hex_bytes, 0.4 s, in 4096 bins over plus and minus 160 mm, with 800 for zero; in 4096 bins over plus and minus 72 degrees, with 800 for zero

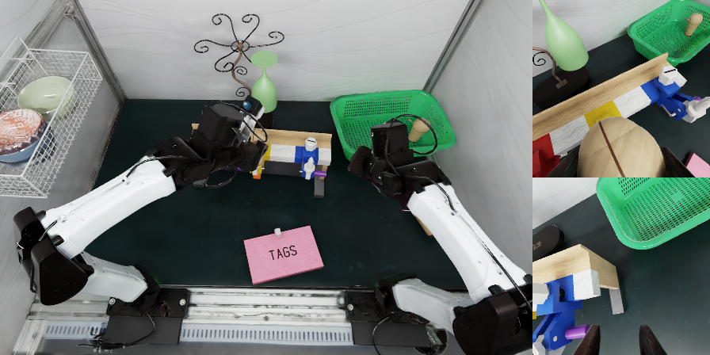R 242 637 461, -6 72 70, 90 34 -27, 34. L -31 572 470, 45 58 68, 82 3 -57, 62. Camera 861, 0 84 54, 100 0 0

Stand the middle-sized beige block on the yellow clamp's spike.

800800800800800800A0F79480784C800800800658
